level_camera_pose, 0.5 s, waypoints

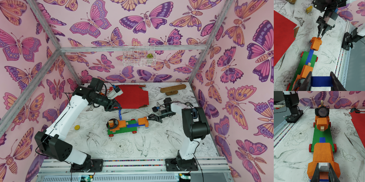R 75 786 386, -93 33 -14, -15 0 99, 15. L -115 614 380, 76 65 4, 37 -38 -85, 32. Camera 906, -1 77 63, 100 1 0
R519697347407533486485500599015 L471654345576565504537462415032

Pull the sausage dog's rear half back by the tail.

R526696341405532493493501600014 L452664352563578503577439479021
